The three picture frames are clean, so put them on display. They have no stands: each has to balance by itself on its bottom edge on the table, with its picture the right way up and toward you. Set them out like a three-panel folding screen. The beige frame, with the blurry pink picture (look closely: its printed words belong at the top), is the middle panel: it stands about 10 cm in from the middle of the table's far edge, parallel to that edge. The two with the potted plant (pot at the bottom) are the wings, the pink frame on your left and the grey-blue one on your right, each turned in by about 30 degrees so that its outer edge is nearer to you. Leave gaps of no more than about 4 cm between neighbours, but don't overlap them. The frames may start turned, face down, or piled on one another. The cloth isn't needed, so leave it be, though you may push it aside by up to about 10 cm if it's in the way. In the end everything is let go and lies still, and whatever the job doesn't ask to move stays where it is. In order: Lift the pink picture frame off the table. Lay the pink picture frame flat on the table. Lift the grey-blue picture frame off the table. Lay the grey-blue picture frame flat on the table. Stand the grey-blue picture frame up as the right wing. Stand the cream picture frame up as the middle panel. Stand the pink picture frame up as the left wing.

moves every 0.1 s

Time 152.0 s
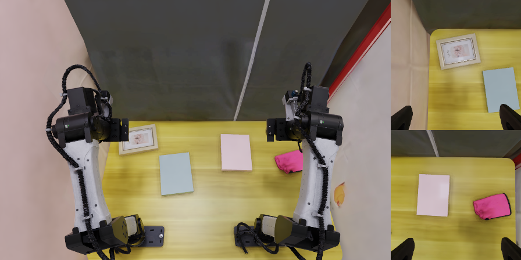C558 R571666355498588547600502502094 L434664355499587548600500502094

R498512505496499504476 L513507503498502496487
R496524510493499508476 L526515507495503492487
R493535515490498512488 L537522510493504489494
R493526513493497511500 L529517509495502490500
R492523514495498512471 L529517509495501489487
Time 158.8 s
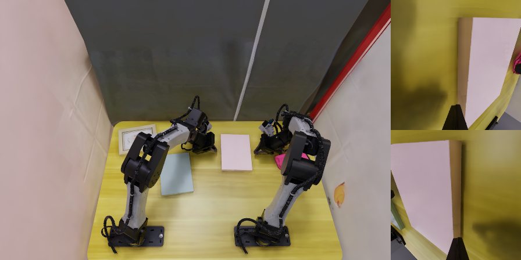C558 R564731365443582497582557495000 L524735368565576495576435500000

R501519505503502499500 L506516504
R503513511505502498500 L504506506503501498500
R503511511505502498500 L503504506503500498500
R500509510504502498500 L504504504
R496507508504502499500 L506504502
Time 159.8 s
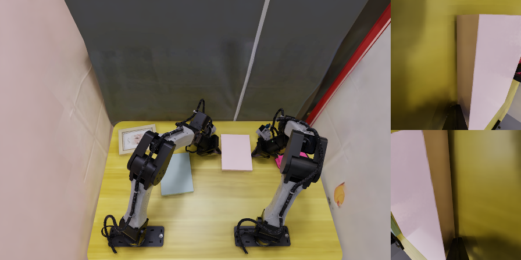C558 R562737364442582498582557493000 L528738368566575495575434498000

R484493507504501505500 L516491502503503494500
R482492507504500506500 L519489502504504493500
R479491506504500507500 L521487501504505492500
R477490506503500508500 L523485501505505491500
R475489506503500509500 L525484500505506490500
R473488505503500510500 L528482500505507489500
R471487505503500511500 L530480499506507488500
R471487505503500511500 L530480500506507488500
R471487505503500511500 L530480500506507488500
R471487505503500511500 L530480499506508488500
R471487505503500511500 L530480499506508488500
R471487505503500511500 L529480499506508488500
R471487505503500511500 L530480499506508488500
R471487505503500511500 L530480499506508488500
R471487505503500511500 L530480499506508488500
R471487505503500511500 L530480499506508488500
R470478504503499507500 L529480499506508488500
R468469504502499502500 L529481499506507488500
R465459504502498497500 L528481500506507489500
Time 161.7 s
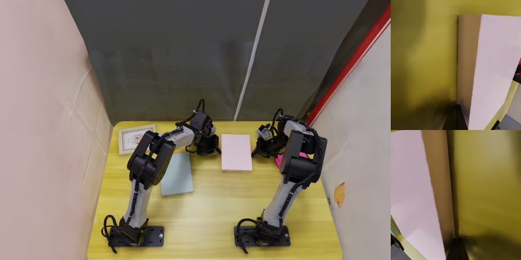C558 R562737364444583497583556492000 L528738369566575495575434499000

R462449505503498494500 L527482500506507489500
R458443506503498494500 L526483500505507490500
R453443505502498494500 L525484500505506490500
R449449504501498495500 L523485501505506491500
R446455503501499496500 L521487501504505492500
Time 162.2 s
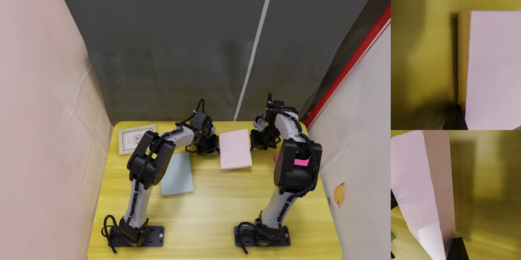C558 R559723366470595495595530494000 L528738369566575495575434499000

R444461503501499496500 L519489501504505493500
R442465503501499497500 L516491501504504494500
R441471503501499498500 L514493502504504495500
R440475504502499499500 L512494502504504496500
R440480504503499501500 L511496501503503497500
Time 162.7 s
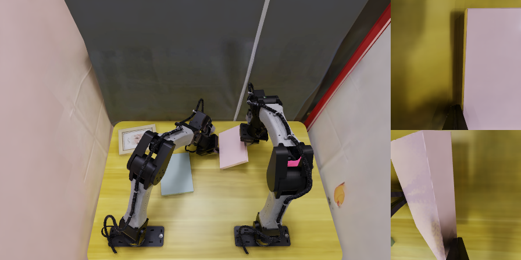C558 R553713366493600494600506493000 L528738369566575495575434500000

R440484505503499502500 L509498502503503498500
R441489505502499504500 L507499502503502499500
R442494505502498504500 L506500502503502500500
R449500505501499504500 L503500502
R461505505500501502500 L501501502
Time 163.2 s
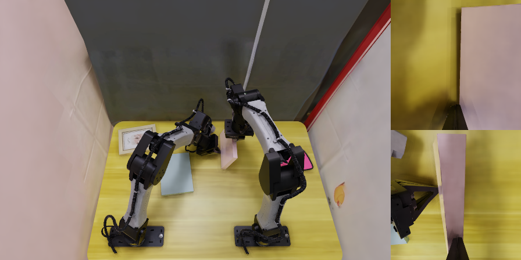C558 R539706367498600498600502497000 L528738369566575496575434500000

R475509505 L501501502502501501500
R485509505499502500500 L501502502
R491509505500502498500 L500502502
R493508505501502497500 L500502502
R493506506501502497500 L500502502
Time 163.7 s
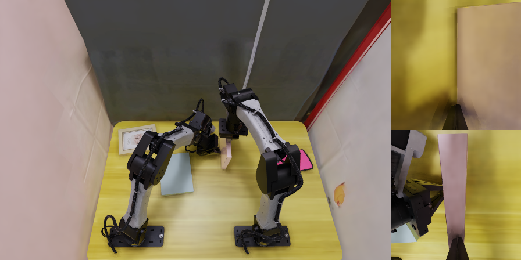C558 R534705367496600498600504496000 L528738369566575496575434500000

R494505506502502496500 L500502502
R496501506502502496500 L500502502
R498498506502501496500 L500502502
R499495507502501497500 L500502502
R500493507503501497500 L500502502
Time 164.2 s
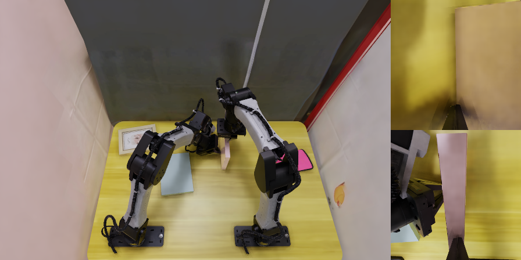C558 R533705367497600496600503496000 L528738369566575496575434499000

R500490507504501497500 L500502502
R500488507504501497500 L500502502
R500489507505501497540 L499502502
R500491507505501497540 L499502502
R501494506504501497540 L499502502
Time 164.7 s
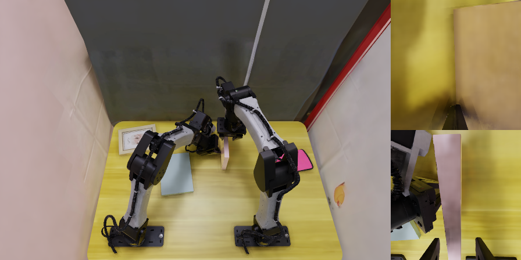C558 R533704367497600495600503496042 L528738369566575496575434498000

R500494507505501497521 L499502502
R500494507505501497513 L499502502
R500494508505501497500 L499502501
R500494508505501497500 L499502501
R500494508505501497500 L499502501
R500494508505501497500 L499502501
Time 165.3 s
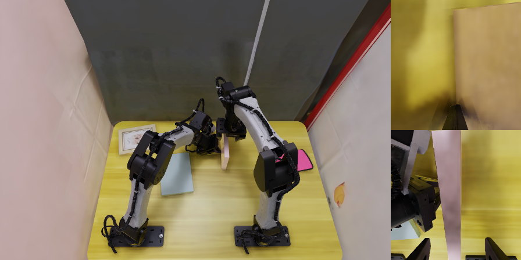C558 R533704367497600495600503496059 L528738369566575496575434498000

R500493508506501497500 L499502501
R499494507505501498500 L499502501
R500496506504501498500 L499502501
R501495507504501498500 L499502501
R501495507504501498500 L498502501
R500495507505501498500 L498502500
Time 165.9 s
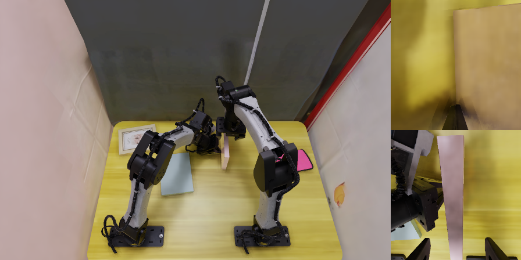C558 R532703367497600496600503495059 L528738370566575496575434498000

R501496506504501498500 L499502500
R501497505504501498500 L499501500
R501497506504501498500 L498502500
R501497506504501498500 L498502500
R501497505504501498500 L499502500
R501497505504501498500 L499501500
R501497506504501498500 L499501500
R501497506504501498500 L499502500
R501497505504501498500 L498502500
R501497506504501498500 L499501500
R501497506504501498500 L499501500
R501497506504501498500 L499502500
R501497506504501498500 L499502500
R501497506504501498500 L499502500
R501497505504500498500 L499502500
R501497505504500498500 L498502500
R500497505504500498500
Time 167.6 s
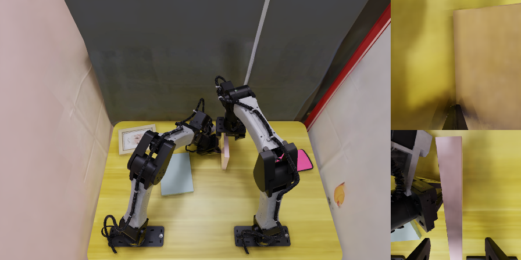C558 R533703368498600496600502495059 L528738370566575496575434498000

R500497505503500499500
R500497505503500499500
R500497505503500499500
R500497505503500499500
R499501506503499499500 L495501500
R498505507503498498500 L492500500
R497510508503497497500 L487499500
R497516509503497497500 L483497499
